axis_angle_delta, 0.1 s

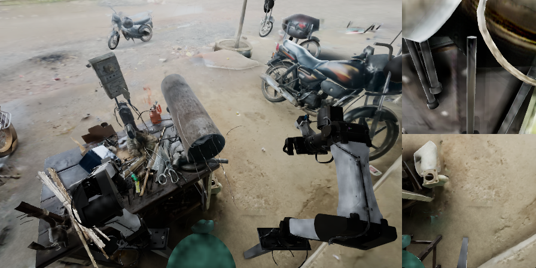R 273 -347 302, 44 3 -90, 3 -100 -2, 95. L 198 441 23, -1 0 -100, 44 -90 0, 4. Camera -124 41 850, 66 1 -75, 0 -100 -2

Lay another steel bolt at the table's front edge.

right position: 0.0 0.0 0.0
left position: -0.7 -1.0 5.1; rotation: -0.03 -0.01 -1.00 4.6; gripper: 0.0
